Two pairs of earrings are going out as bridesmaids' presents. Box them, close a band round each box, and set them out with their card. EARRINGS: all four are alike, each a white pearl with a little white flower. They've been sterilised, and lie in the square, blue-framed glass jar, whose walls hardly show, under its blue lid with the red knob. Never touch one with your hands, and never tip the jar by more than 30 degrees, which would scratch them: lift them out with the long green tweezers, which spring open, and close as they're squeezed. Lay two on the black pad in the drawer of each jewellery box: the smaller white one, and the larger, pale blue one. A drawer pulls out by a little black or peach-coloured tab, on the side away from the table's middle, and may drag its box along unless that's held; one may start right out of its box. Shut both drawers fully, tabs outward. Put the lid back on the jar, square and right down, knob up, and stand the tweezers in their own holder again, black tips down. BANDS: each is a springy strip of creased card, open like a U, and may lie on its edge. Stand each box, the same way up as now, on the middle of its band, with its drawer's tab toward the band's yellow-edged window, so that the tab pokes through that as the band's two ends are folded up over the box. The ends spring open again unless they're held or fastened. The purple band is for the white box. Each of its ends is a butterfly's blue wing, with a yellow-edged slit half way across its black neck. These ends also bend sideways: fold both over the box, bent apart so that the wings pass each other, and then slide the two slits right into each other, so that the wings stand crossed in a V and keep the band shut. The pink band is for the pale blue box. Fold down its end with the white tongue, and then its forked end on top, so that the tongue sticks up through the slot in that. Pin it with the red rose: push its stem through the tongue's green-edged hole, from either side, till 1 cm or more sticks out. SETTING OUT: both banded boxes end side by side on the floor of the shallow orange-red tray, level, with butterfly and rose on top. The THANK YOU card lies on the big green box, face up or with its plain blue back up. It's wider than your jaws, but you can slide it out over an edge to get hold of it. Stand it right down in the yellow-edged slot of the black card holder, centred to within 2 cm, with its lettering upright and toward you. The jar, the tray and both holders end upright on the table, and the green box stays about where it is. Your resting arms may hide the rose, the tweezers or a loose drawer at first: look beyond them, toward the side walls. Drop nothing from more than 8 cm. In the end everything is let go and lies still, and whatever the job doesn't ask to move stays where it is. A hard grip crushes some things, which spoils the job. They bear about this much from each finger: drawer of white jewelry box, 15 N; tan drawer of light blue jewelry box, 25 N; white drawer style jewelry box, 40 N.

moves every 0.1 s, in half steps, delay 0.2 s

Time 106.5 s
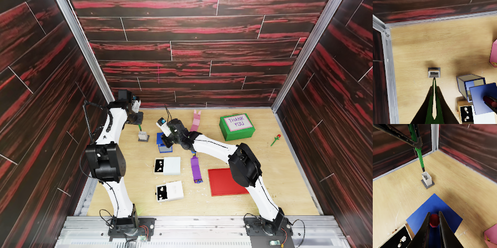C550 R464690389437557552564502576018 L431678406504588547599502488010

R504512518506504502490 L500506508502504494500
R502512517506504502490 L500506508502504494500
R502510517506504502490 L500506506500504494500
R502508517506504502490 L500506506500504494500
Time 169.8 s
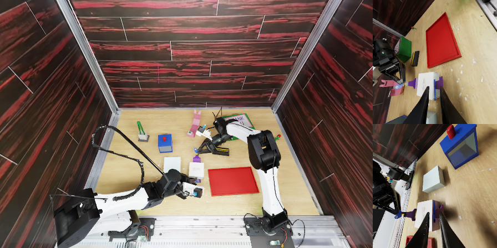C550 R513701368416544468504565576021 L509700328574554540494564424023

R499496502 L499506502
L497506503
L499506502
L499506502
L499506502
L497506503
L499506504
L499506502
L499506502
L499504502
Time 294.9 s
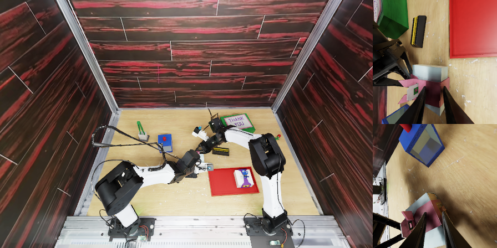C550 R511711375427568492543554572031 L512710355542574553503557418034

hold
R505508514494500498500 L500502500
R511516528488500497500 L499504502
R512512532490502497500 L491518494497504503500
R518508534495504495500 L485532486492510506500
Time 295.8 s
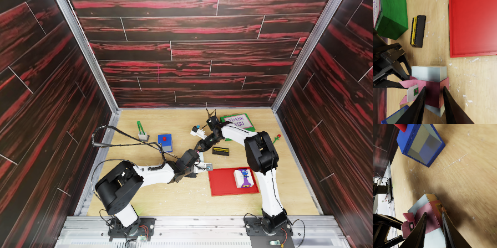C550 R509711376428567483541561568031 L512710355543574552502557418034

R512488532517504498500 L483526485492502508500
R505474536525504500500 L495510497497498503500
R505474536525504500500 L495512497
R509476536523506500500 L495512497
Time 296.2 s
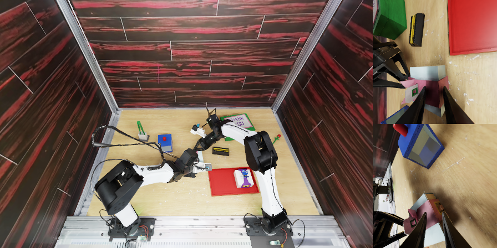C550 R509710377428567483541561568031 L511711356543574551501557418034

R511476538523506500500 L495512495
R511476536521506499500 L495512495
R511476536521506499500 L495512495
R511476536521506499500 L495512495
R511476536521506499500 L495512495
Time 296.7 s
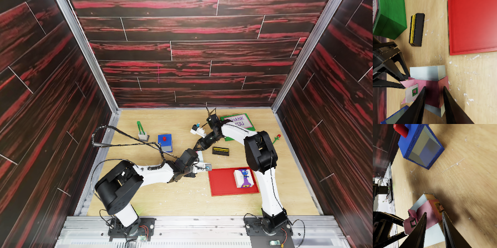C550 R509710378427567483541561568031 L511711356543574551501556417034

R512478534521506499500 L495510495
R512476534521506499500 L495510495
R511478530519506499500 L495510495
R511478528517506498500 L495510495
R512480526517506498500 L495510495
R512480526515506498500 L497508495
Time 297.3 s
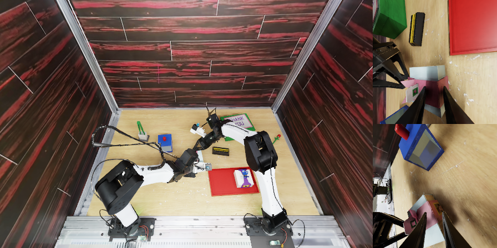C550 R509710379427566485540560569031 L511711356543574551502556417034

R512480524515506498500 L497508495
R512480524515506498500 L497508495
R512480524515506498500 L497508495
R512480524515506498500 L497508495
R513480522515504498500 L497508495
R513480522515504498500 L497508495
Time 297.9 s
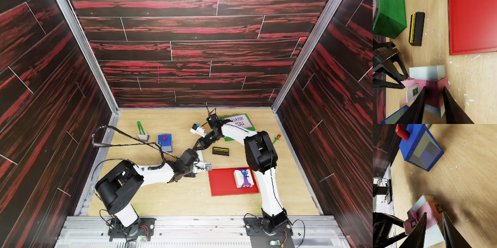C550 R509710379427566485540560570031 L511711356543574551502556417034

R511482520513504497500 L497504495
R511492520511504497500 L497502495
R512496518509504496500 L497502495
R512498518509504496500 L499502496
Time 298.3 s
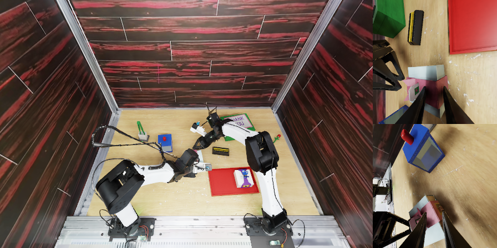C550 R508708379426566487539559571031 L511712356542575551501556417034

R512498518509504496500 L499502496
R512498518509504496500 L499502496
R512498518509504496500 L499502496
R512496518509504496500 L499502496
R512498518509504496500 L497502495
R511498515507504496500 L497502495
R510500511507504496500 L497502495
R508500508505502497500 L497502495
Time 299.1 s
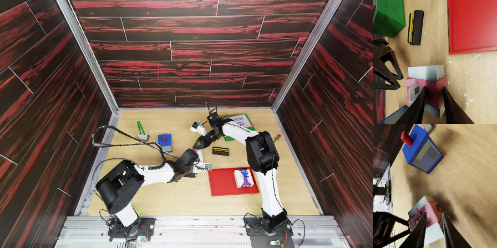C550 R509707380426567488540557572031 L511712356542575551501556417034

R508500508505502497500 L497502495
R508498508 L497502495
R508500508 L497502497
R506500508 L497502497
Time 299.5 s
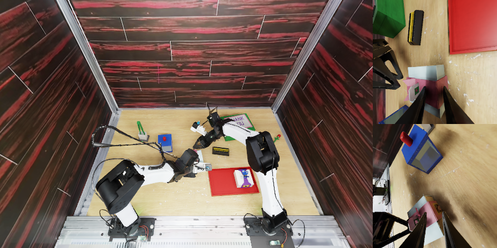C550 R509707380427567489541556572031 L511712356542575551501556417034

R506500508 L497502495
R508500508 L497502495
R508500508 L497502497
R506500508 L497502497
R506500508 L497502497
R505498505502502499500 L499500498
R502496501500500500500 L499498498
R502496501
R502496501
R502496501
R502496501
R502496501
R502496501
R502496501
R501496502
R501496502
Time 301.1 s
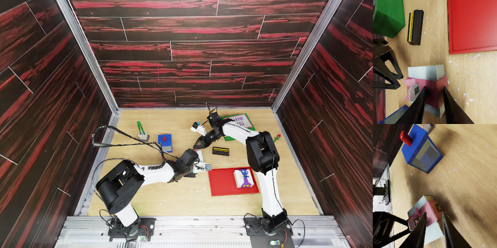C550 R509707380427567488541557572031 L511712356542575551501556417034

R501496502
R501496502
R501496502
R501496502
R499496502
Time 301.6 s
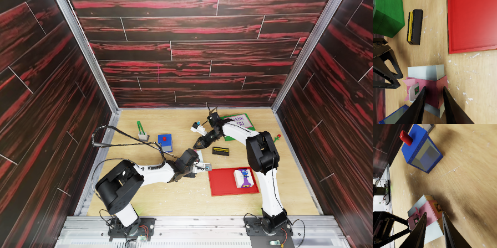C550 R509707380427567488541557572031 L510712356541576551501555417034

R508500517498502499500
R517506529495502497500 L500500500
R540472535500502500500
R562454533502502501500
R592478512490514489500 L495494495478500498500
